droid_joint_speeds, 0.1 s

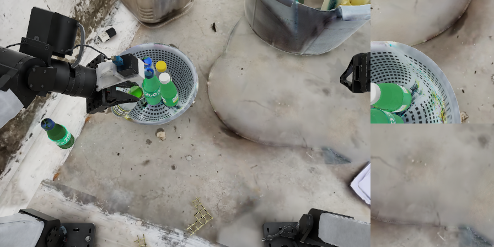R joints -13 78 97 -84 -6 -11, 275 -354 305, 44 0 -90, -1 -100 -1, 61. L joints -20 79 73 -51 37 58, 281 99 245, 20 -71 -67, -98 -10 -19, 28. Camera -19 -6 742, 41 -1 -91, -1 -100 1

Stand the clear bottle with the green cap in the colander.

[0.00, 0.00, 0.00, 0.00, 0.00, 0.00, 0.36, 0.28, 0.19, -0.25, 0.63, 0.46, -0.26, 0.75]
